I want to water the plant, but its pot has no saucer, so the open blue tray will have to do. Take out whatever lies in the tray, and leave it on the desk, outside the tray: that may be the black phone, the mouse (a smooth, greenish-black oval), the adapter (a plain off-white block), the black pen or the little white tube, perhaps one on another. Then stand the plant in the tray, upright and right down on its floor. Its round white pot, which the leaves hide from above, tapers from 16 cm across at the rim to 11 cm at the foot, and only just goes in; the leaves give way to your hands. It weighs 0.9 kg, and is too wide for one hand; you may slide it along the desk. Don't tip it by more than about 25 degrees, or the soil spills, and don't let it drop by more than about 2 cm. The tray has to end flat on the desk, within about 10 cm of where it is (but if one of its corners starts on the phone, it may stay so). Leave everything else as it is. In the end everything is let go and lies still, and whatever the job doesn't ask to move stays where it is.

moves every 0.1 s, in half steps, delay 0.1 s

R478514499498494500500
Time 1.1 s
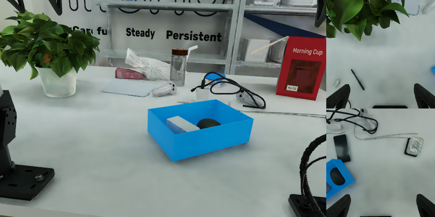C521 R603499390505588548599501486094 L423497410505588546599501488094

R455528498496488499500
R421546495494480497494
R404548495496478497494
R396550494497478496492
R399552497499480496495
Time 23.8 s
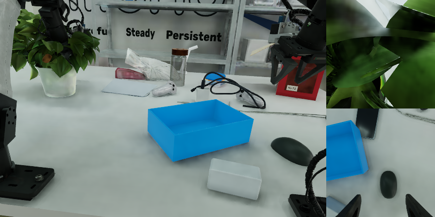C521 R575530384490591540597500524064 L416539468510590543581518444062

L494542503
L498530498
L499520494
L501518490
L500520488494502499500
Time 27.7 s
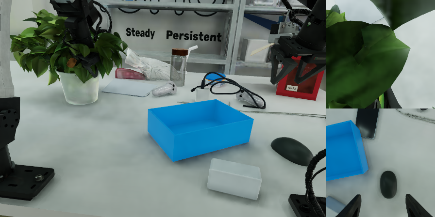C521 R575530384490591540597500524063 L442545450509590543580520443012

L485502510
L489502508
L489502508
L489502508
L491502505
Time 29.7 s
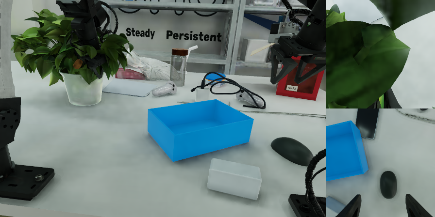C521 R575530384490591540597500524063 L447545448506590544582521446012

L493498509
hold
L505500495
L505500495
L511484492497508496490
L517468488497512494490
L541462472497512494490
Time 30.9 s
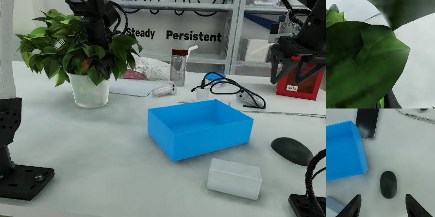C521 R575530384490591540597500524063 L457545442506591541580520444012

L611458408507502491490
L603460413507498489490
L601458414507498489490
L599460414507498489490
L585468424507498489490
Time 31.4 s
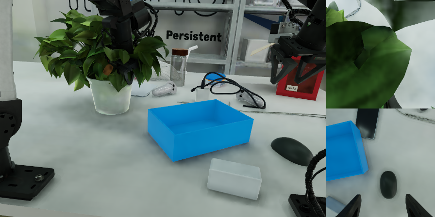C521 R575530384490591540597500524063 L477545427506592539578520441012

L570476438506496487490
L543488460508496487490
L525500476506496487490
L520498481506496487490
L520498481504498487490
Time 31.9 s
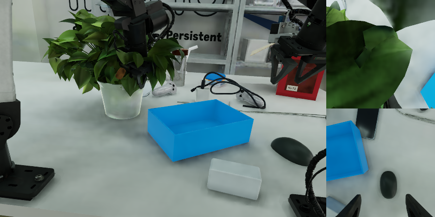C521 R575530384490591540597500524063 L485545420506591541578521441011

L520498481503498490490
L520498481501500490490
L520498481501500490490
L520498481501500490490
L520498481501500490490
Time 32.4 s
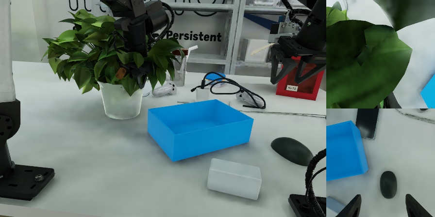C521 R575530384490591540597500524063 L485545420506590543579522443011

L518498483499502490490
L518498485497502490490
L516498486495504493490
L513498488495504493490
L511498490495502495490
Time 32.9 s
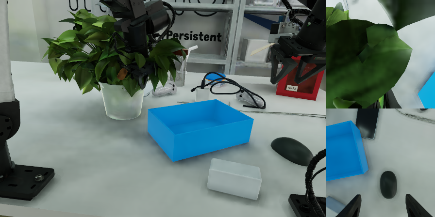C521 R575530384490591540597500524063 L486545418507589545580521444011

L507498493495502495490
L507498493495502495490
L507498493496502497490
L507498493496502497490
L507498493496502497490
L507498495496502497490
L507498495496502497490
L505498495
L505498495
L507498495
L508498497497502496540
L508498497497502496540
L497496506504502501534
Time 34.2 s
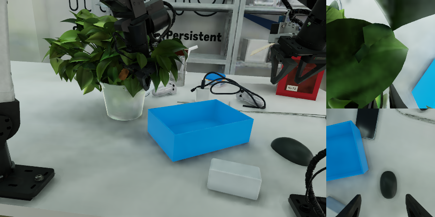C521 R575530384490591540597500524063 L489545416513591540580514442035

L477492523514496512507
L473494526514496514500
L471494526514496516500
L471494526514496516500
L471494526514494516500
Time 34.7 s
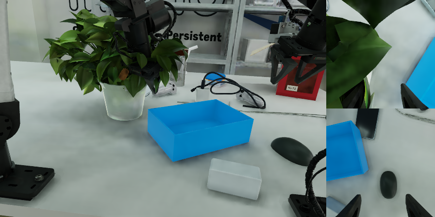C521 R575530384490591540597500524063 L491545414517592536580509440056

R476498513500502502500 L477466523514494514500
R451496527501506504500 L480438519514494512500
R416492548503512506500 L476396513511490509500
R400480568507520509500 L463372507507484505500
R390470581512528511500 L413398502496470499500
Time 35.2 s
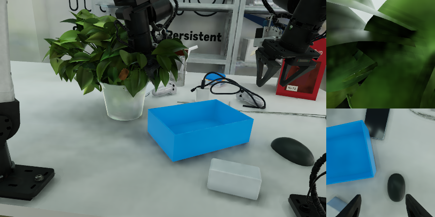C521 R565533386488592536596502527063 L491537415516591537579511440056

R389470588514534512500 L366432496485456492500
R388474586512536513500 L334476514474444487500
R388478586512536513500 L338502526470442484500
R388480584512534513500 L365530546465448480505
R388482584512532511500 L387540560467452478505
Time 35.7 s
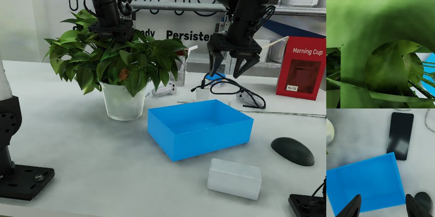C521 R540531400488591540598506517063 L467524420515593533593498464057

R386484582510532511500 L421540561471464482500
R386486582510532511500 L447536560478472485500
R389492577508530511500 L475520536487486492500
R393498573505530509500 L490510517494492497500
R404504563503528506500 L495506507
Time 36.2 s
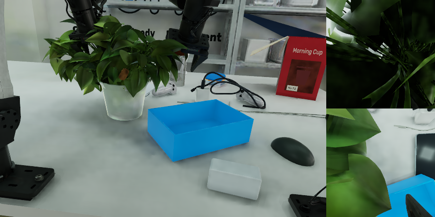C521 R513530416486588546599513505063 L453530431520595523597483485060

R413510556501526504500 L493506505
R439514539496524499500 L491506507498494502500
R459516526496520497500 L489506508499494504500
R491514509493516493500 L491506507499496504500
R514514496493512491500 L491508505
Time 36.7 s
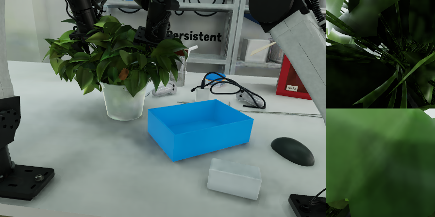C521 R493531428484585551598521495063 L453530431521595523597482486060

R521510491493508491500 L490506503
R521510493495506491500 L490504503
R518508496497506492500 L492502501
R518506496497506492500 L496502501
R514506498497504494500
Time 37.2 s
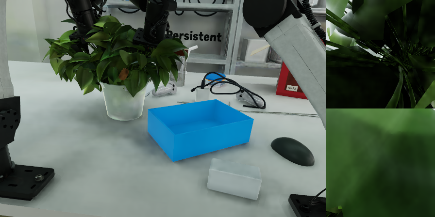C521 R493532428487586550598519492063 L453530431520595522598482487060

R510504499497502494500
R504504501
R502504502
R502506500
hold
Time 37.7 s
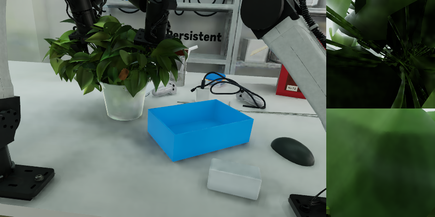C521 R495532427490587549598516490063 L452530431519596522598483487060

hold
hold
R496526501 L506524499
R492550501 L510550499
R490568501 L512570496
R483556506505500507500 L514576500502498498500
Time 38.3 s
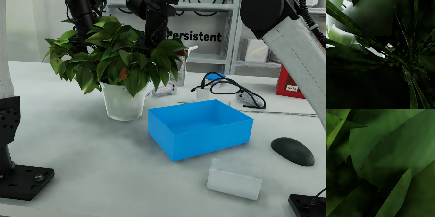C521 R496539426494589545599512490063 L452534430519596520598483488060

R474530514512500513500 L517558510508500497500
R470516514514500514500 L520548513510500497500
R500500500500500500500 L500500500500500500500
R500500500500500500500 L500500500
R503500496
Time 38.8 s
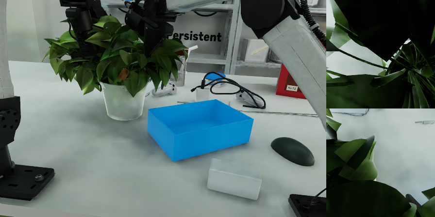C521 R496547426495589545599512489063 L453543429519596519598483489060

hold
hold
hold
hold
hold
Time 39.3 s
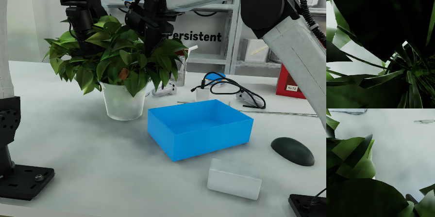C521 R496547426495589545599511489063 L453543429519596519598483490060

R494494501500498502500 L504506503504500499500
R488490504503498506500 L507510507506500499500
R482490504507498509500 L512516511508500499500
R479494507510498511500 L513522510508500497500
R481494507510498511500 L513520508508500497500
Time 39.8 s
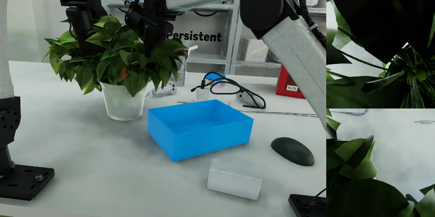C521 R496547426495589545599511489063 L453543430518596519598484490060

R482492504507498509500 L511514507506500497500
R486490500507498507500 L509510505
R488490498505498507500 L508508503
R488490498505498507500 L508510503
R490490497505498507500 L508510501
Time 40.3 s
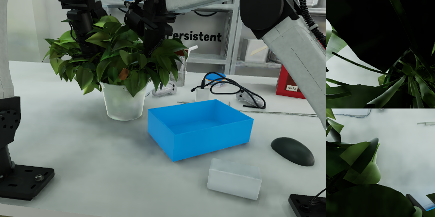C521 R495547427493588547599513489063 L453545430519596521598483490060

R492490497503498506500 L508506501
R492490497 L506502501
R494490497 L503498504
R496490497
R498492498
